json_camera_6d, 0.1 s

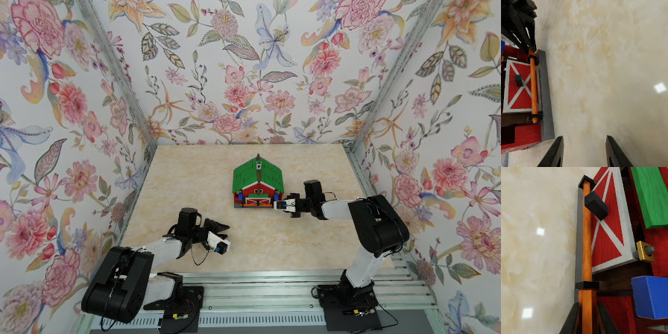R 128 172 941, -76 11 64, 1 -98 18, 15. L -102 265 856, 77 9 63, -24 96 15, 35. Camera 872, 1 -65 -76
{"right": {"position": [0.128, 0.172, 0.941], "rotation": [-0.645, -0.139, -0.751, 0.006, -0.984, 0.177], "gripper": 0.015}, "left": {"position": [-0.102, 0.265, 0.856], "rotation": [0.593, 0.273, -0.758, -0.245, 0.957, 0.153], "gripper": 0.035}}

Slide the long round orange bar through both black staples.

{"right": {"position": [0.125, 0.172, 0.942], "rotation": [-0.643, -0.145, -0.752, 0.007, -0.983, 0.183], "gripper": 0.000}, "left": {"position": [-0.102, 0.265, 0.856], "rotation": [0.591, 0.272, -0.759, -0.244, 0.957, 0.153], "gripper": 0.035}}
